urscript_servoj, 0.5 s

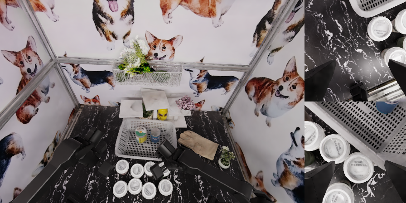R joints 50 74 54 -47 5 13, 199 -87 132, 32 26 -91, 60 -80 -2, 78. L joints -25 62 64 -81 0 2, 166 224 191, 18 -9 -98, -47 -88 0, 82. Camera -91 -11 893, 69 -1 -72, 1 -100 3
servoj([0.8800, 1.2930, 0.9494, -0.8134, 0.0796, 0.2247]) # right
rq_move(23) # right
servoj([-0.4419, 1.0786, 1.1207, -1.4103, 0.0072, 0.0401]) # left
rq_move(11) # left

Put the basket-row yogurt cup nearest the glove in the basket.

servoj([0.9410, 1.1949, 0.8906, -0.9095, 0.1101, 0.2879]) # right
rq_move(9) # left
